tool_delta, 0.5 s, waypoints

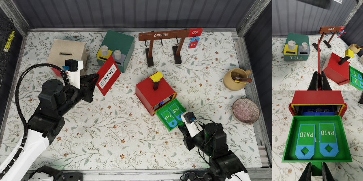R 201 850 206, -45 62 64, 82 1 57, 16. L -140 674 342, 56 29 78, 82 -33 -46, 4. Camera 928, 1 92 40, 100 -1 0

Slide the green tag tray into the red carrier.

R507503498498501500484 L500500500500500500496
